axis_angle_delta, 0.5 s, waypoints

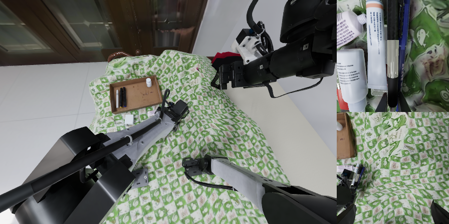R 278 -233 326, 46 1 -89, 0 -100 -1, 92. L 238 -34 32, 23 -4 -97, -31 -95 -4, 12. Camera 89 17 568, 39 -13 -91, -15 -99 7

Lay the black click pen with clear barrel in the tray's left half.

right position: 0.0 0.0 0.0; rotation: 0.12 -0.93 -0.36 0.1; gripper: 9.2
left position: 3.4 2.9 7.6; rotation: -0.65 -0.37 0.66 5.5; gripper: 0.6
